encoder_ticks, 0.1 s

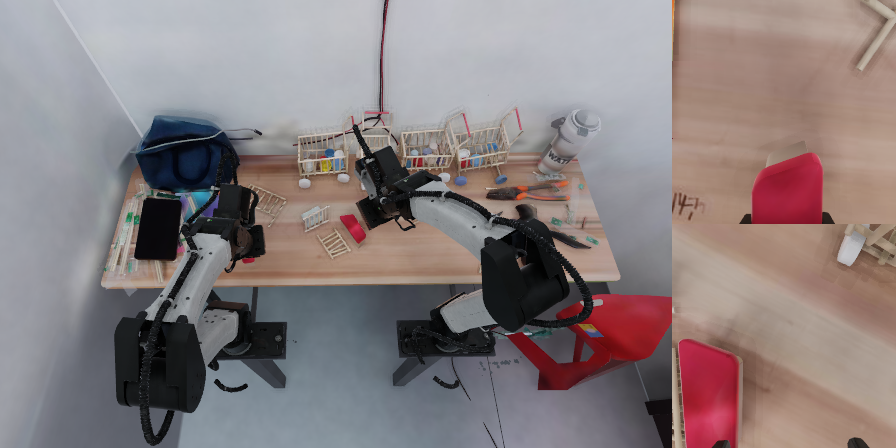R joints 29 80 50 -36 1 1, 277 -79 87, 37 18 -91, 47 -88 2, 51. L joints -6 56 31 -45 -4 -12, 204 218 59, 35 2 -94, 11 -99 2, 26. Camera -193 18 894, 48 -1 -88, -1 -100 0
2380,2953,2621,1635,2064,2055,51,1975,2685,2402,1541,2006,1911,26

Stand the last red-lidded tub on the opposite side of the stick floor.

2277,2881,2557,1668,1996,1918,46,1828,2703,2438,1511,1946,1688,16
